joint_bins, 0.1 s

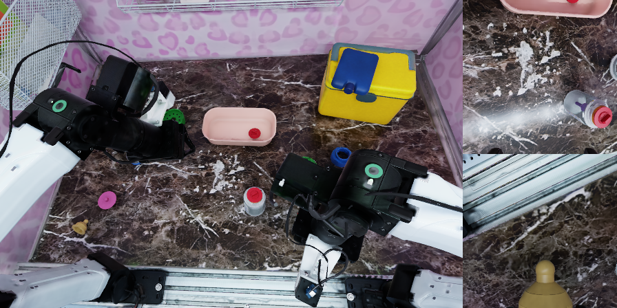R joints 60 74 66 -81 -7 -95, 82 -118 170, -11 6 -99, 42 91 1, 36. L joints -26 75 74 -65 10 -27, 253 147 223, 28 -34 -90, -7 -94 33, 51. Camera -4 -8 699, 46 9 -88, 4 -100 -8

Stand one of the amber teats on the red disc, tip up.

124 133 132 130 119 128 83 127 121 116 141 129 116 144
